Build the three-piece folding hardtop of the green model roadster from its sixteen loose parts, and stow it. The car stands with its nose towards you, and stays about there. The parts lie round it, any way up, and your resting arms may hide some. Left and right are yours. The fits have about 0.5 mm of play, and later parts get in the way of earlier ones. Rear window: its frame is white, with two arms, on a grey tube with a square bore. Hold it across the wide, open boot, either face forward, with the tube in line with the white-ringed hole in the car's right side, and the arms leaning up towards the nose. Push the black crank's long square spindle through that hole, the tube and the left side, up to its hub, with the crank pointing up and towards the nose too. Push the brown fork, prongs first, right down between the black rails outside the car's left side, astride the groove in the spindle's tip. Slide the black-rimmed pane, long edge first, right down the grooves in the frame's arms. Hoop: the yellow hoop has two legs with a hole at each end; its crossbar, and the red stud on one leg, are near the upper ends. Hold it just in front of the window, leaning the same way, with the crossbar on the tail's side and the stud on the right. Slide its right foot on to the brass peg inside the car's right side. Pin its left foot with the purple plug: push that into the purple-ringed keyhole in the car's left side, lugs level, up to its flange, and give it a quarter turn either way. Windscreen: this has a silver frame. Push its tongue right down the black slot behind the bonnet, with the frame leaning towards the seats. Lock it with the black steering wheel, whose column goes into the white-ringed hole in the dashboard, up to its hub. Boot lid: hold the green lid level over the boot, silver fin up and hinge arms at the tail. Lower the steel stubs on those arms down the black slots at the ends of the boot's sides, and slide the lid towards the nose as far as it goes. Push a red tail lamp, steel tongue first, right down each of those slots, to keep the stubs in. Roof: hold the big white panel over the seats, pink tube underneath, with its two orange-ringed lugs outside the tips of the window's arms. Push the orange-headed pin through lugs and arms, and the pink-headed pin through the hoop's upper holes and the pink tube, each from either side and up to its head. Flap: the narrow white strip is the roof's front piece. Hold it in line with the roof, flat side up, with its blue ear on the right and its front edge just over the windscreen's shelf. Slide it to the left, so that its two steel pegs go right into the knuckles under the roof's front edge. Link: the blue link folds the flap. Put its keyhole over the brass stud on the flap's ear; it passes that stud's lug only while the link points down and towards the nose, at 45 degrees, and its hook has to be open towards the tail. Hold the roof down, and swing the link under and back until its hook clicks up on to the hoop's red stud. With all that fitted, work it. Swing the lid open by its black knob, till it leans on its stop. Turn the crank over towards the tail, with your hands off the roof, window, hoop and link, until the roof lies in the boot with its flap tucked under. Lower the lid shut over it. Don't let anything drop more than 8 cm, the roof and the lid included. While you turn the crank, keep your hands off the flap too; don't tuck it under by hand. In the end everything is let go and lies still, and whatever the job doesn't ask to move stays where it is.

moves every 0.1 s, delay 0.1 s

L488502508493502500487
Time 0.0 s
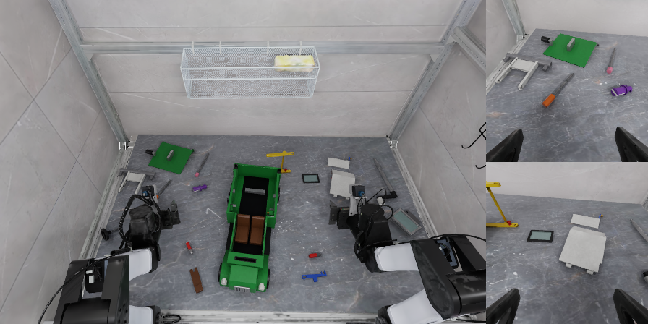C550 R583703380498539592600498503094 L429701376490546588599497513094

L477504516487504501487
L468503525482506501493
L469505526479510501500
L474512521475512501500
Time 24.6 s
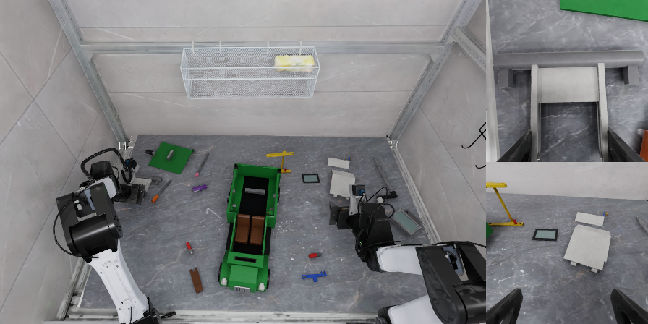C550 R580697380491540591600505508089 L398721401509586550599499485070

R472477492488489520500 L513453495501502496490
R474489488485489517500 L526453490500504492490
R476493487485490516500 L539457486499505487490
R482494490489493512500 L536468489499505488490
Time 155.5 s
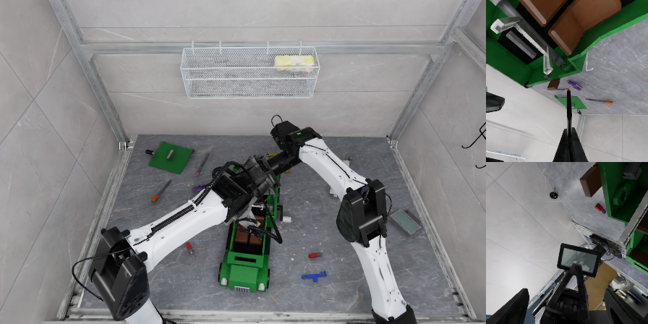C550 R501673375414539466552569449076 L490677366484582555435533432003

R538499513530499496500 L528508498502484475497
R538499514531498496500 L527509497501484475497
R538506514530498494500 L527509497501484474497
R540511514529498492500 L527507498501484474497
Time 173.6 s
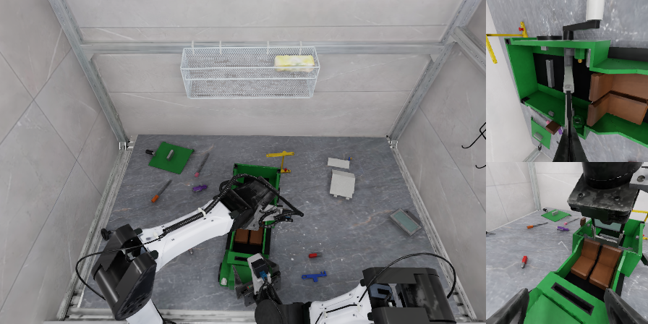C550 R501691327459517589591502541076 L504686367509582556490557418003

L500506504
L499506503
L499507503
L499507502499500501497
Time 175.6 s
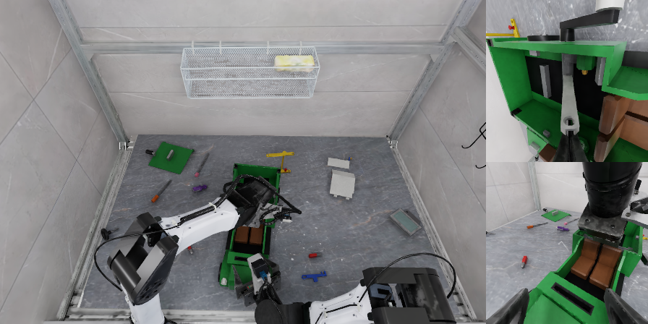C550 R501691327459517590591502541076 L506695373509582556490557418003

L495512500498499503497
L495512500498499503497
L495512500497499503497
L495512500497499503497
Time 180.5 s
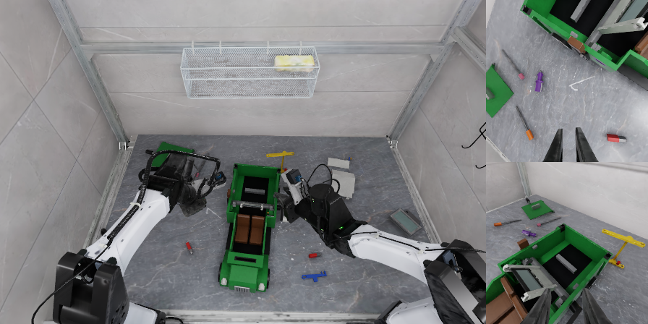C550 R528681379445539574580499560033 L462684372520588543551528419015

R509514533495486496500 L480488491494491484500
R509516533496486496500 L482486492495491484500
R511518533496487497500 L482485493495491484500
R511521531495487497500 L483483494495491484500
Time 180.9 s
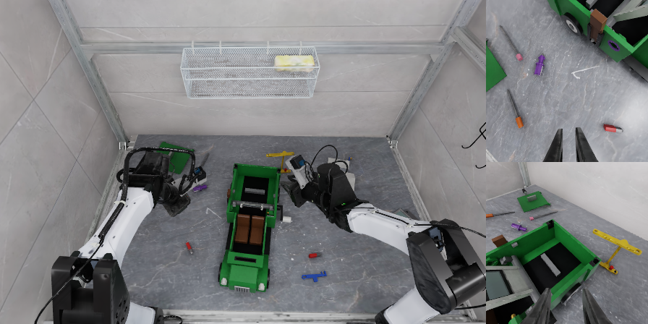C550 R533685391441545568575499566033 L451685372525588540564516425015

R511523530495488497500 L483483496495491484500
R507522523496489497500 L488487495495493486500
R505522516497491498500 L492490494495495487500
R501501508498492499500 L501491493496498490500
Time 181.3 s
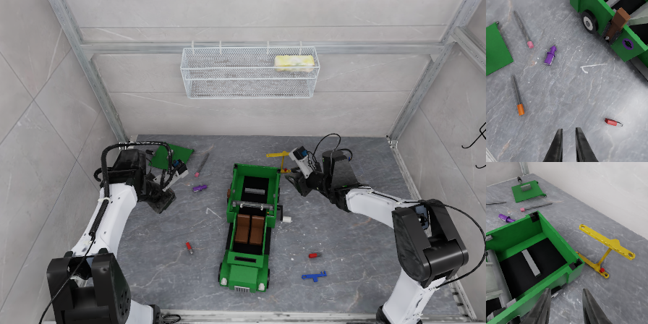C550 R537691401438549561570499571033 L443683372530587539573506431015

R499479505499494500500 L506490494498500493500
R498463505500496501500 L510490495499501495500
R499456506500497501500 L509491495500501495500
R501452505 L509491496500501496500
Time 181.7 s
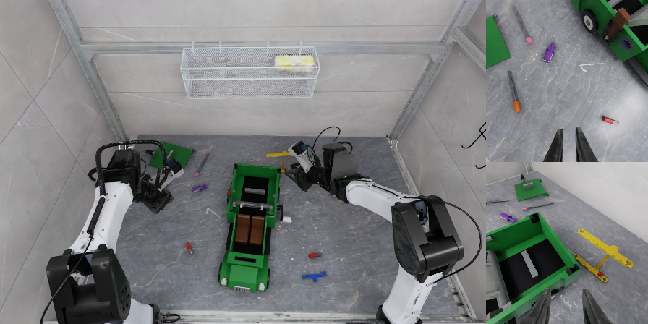C550 R536685403437551559568499573033 L442683372532587538573502432015

R502451505 L508491496500501496500
R504452506 L508491496500500496500
R504454506 L508491496500500496500
R504458506498498501500 L508491496500500496500
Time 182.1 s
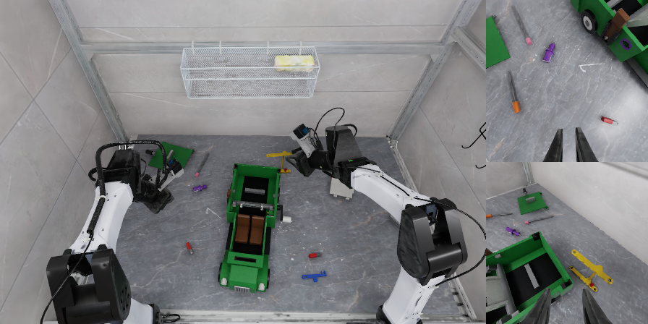C550 R536670407437549560568498574033 L442683372532587538573502432015

R504462511498498501500 L508491496500500496500
R504468516497497501500 L508491496500501496500
R504477519496497501500 L507491497501501497500
R505504519494497500500 L504492498
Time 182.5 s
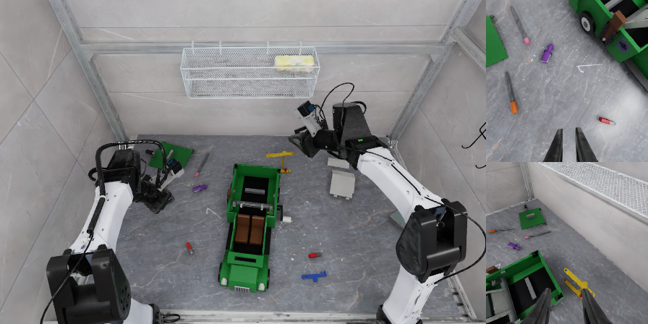C550 R537652413435545562567496574033 L443682371534586537573500432015

R505526517492498500500 L503493498
R504538517493498500500 L503493498
R503536520495498501500 L503493498
R503532519498498501500 L503493498
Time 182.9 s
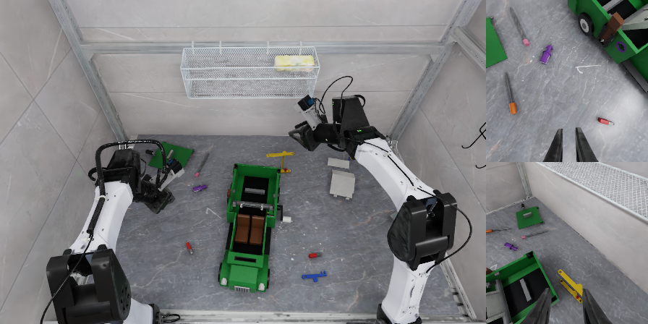C550 R538660417436550558567500574033 L443682371535586537573500432015

R503528518501497502500 L503493498
R502527517503497502500 L503493498
R502532515502497502500 L503493498
R502538514 L502493499
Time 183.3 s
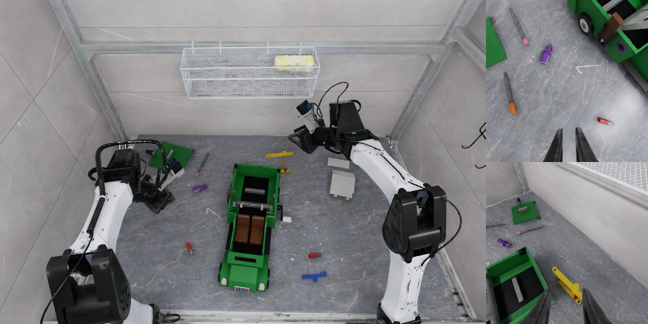C550 R538666421435550558567500574033 L444682371535586537573499432015

R502541513 L501494499
R503541512 L501495500
R503540512 L501497500
R503539512502498502500 L501498500
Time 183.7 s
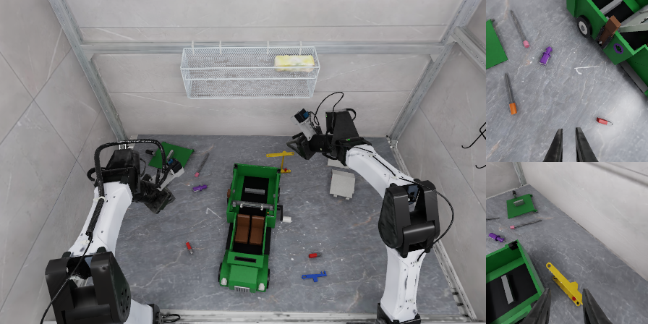C550 R539677423435551557567501575033 L444681371535586538573500432015

R503539511502498502500 L501498500
R502540510
R502539509
R502529507
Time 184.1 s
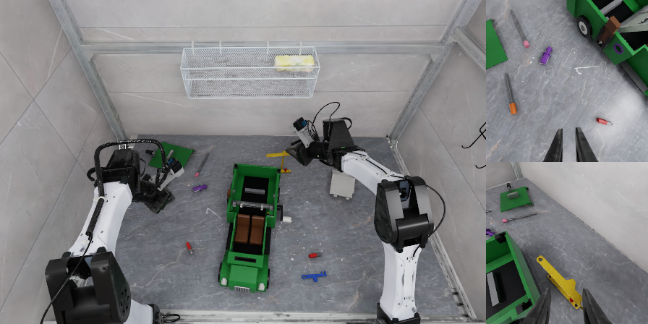C550 R539688425435550557567501575033 L444681371535586538573500432015

R503526506
R503523506
R503526505
R503529503
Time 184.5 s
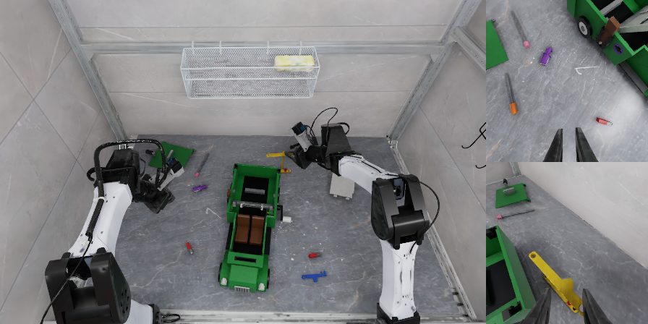C550 R539692427435549558567500575033 L444681371535585538573500432015

R503529502
R503525502
R503524501
R503527500
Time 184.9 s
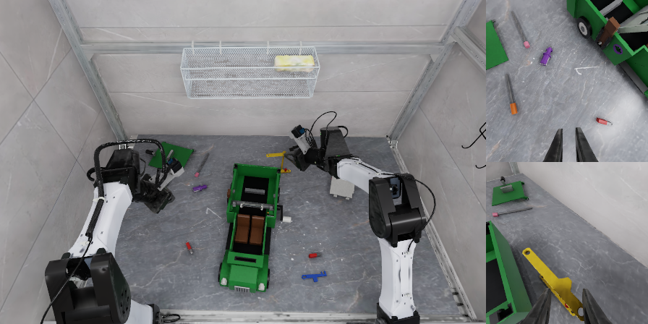C550 R539695428435547559566498575033 L444681371535585538573500432015

R504530499497499501500
R504532498496499501500
R504532497495499500500
R504532496494498500500
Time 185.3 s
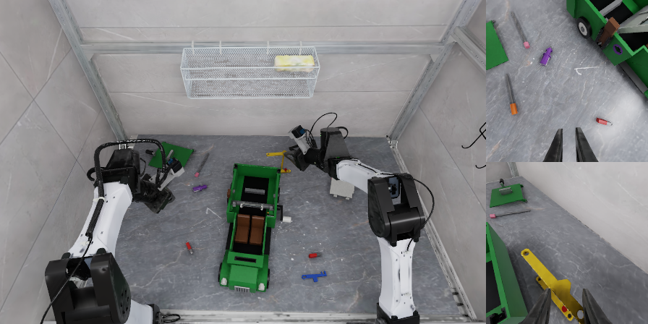C550 R539695429434545561566496575033 L444681371535585538573500432015

R503532494493498500500
R503532494492498500500
R503532494492499500500
R503532494492499500500
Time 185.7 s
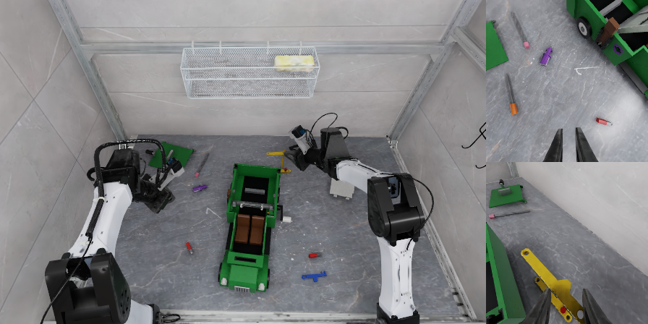C550 R539695429434544561566496575033 L444681371535585538573500432015

R503532494492499500500
R503532494492499500500
R503532494492499500500
R503531493491499500500
R503530491491499499500
R502529490490499498500
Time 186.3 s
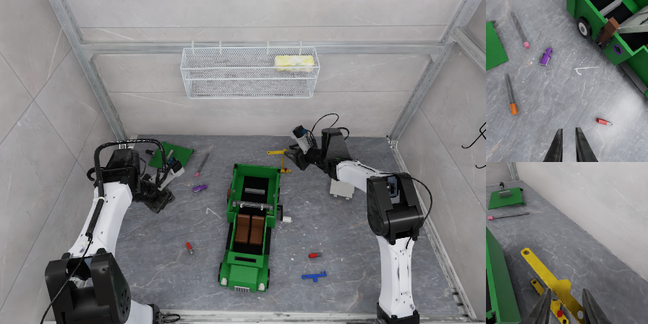C550 R539695430433541561565494575033 L444681371535585538573500432015

R502529490490500498500
R502529490489500498500
R498536492488500499500
R494543494488499499500
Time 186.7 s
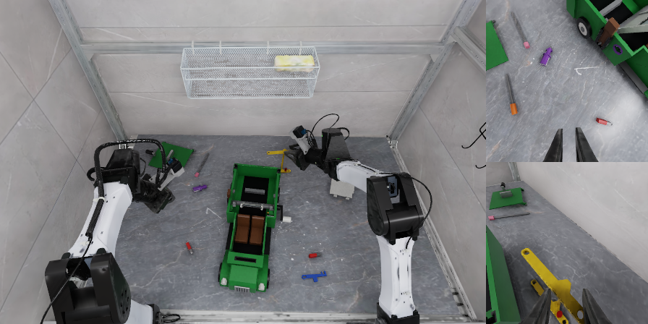C550 R539695431432541561565494576033 L444681371535585538573500432015

R494543494487499499500
R495548493485500499500
R493552490483499500500
R491555488482499500500
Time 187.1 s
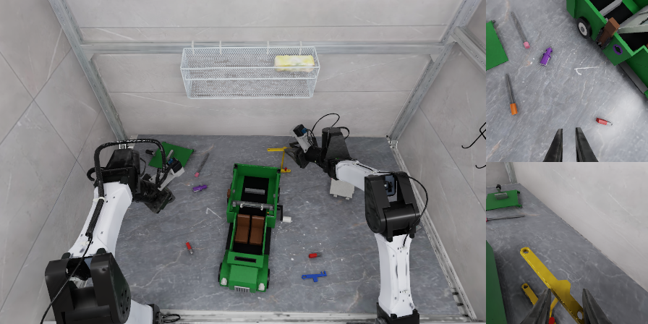C550 R540695435432537564566491575033 L444681371535585538573500432015

R491555485481499500500
R491557481479498499500
R490559480478498499500
R490561480477498499500
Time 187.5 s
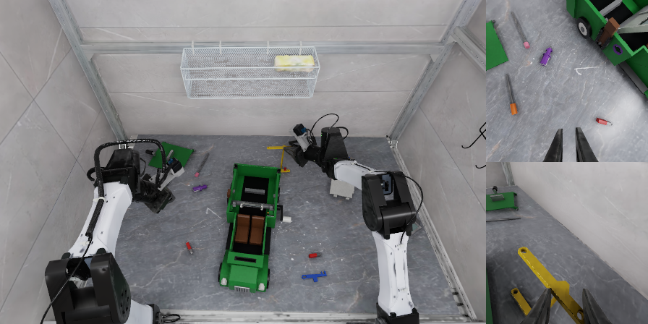C550 R539696437432535565566490575033 L444681371535585538573500432015

R489563479476498500500
R489564478476498500500
R489545483483498500500
R491503495496498502500
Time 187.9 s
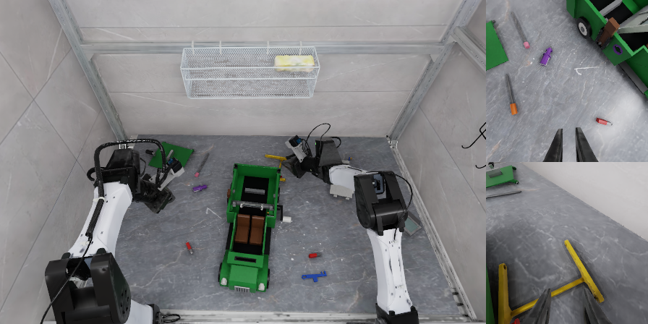C550 R538720430433552553565508575033 L444681371535585538573500432015

R492475505504499503500
R492469508507499503500
R493469508507499503500
R493469508507499503500
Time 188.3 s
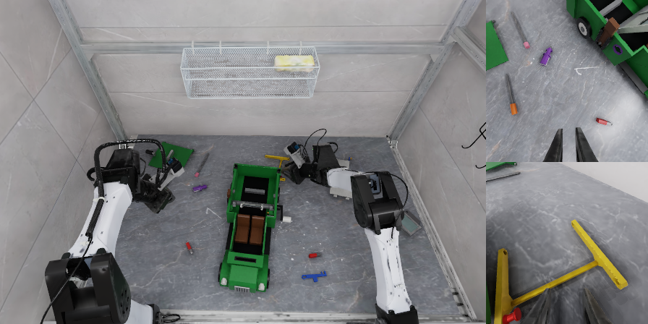C550 R538722429433554551565510575033 L444681371535585538573500432015

R492469508507499503500
R492469508507499503500
R492469508507499503500
R493469508507499503500
R492469508508499503500
R493470508508499502500
R493470508508498502500
R493470508508498502500
R493470509508499502500
R493470509508499502500
R494470509508499502500
R494470509508499502500
R493470509508499502500
R494470509508499502500
R494470509508499502500
R494470509508499502500
R493470509508499502500
R494470509508499502500
R494470509508499502500
R495470509508499502500
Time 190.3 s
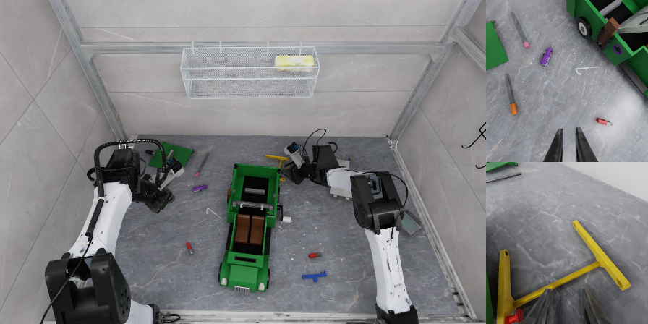C550 R538722429433554551565511575033 L444681371535585538573500432015

R495470509508499502500
R494473510508499502500
R493476511508499502500
R493477511508499502500
R492481511507499502500
R492487510506499502500
R493489509506499502500
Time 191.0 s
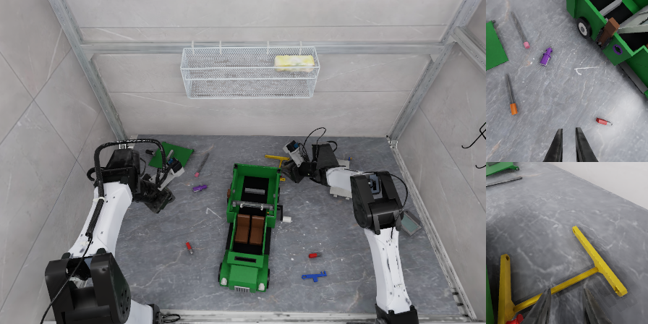C550 R537719430432552552565509576033 L444681371535585538573500432015

R494492507505499502500
R495495506504500501500
R495495506503500501500
R496496505503500501500
